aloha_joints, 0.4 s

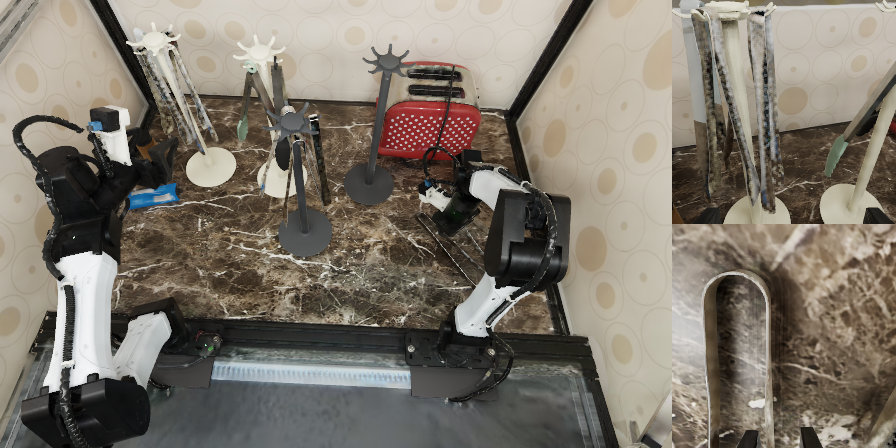R joints -4 99 59 -47 0 -44, 298 -321 23, 4 1 -100, 64 -76 2, 21. L joints 18 43 43 -9 32 5, 301 310 322, 96 -25 -14, -25 -97 1, 73. Camera -158 -40 862, 48 0 -88, 4 -100 2
[0.309, 0.758, 0.755, -0.161, 0.556, 0.093, 0.80, -0.061, 1.733, 1.027, -0.824, -0.002, -0.766, 0.23]

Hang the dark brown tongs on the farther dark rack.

[0.309, 0.758, 0.755, -0.161, 0.556, 0.093, 0.80, -0.052, 1.731, 1.002, -0.806, -0.002, -0.757, 0.22]
